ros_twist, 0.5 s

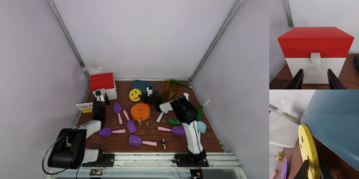R 499 9 41, 60 73 -32, 30 -58 -76, 17. L 410 322 188, 98 19 -8, 19 -98 0, 47. Camera -49 63 800, 64 1 -77, 0 -100 -1

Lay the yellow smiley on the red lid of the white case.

right_twist: {linear: {x: -0.012, y: 0.016, z: 0.023}, angular: {x: 0.00, y: 0.01, z: 0.01}}
right_gripper: {position: 0.000}
left_twist: {linear: {x: 0.000, y: 0.000, z: 0.000}, angular: {x: 0.00, y: 0.00, z: 0.00}}
left_gripper: {position: 0.047}
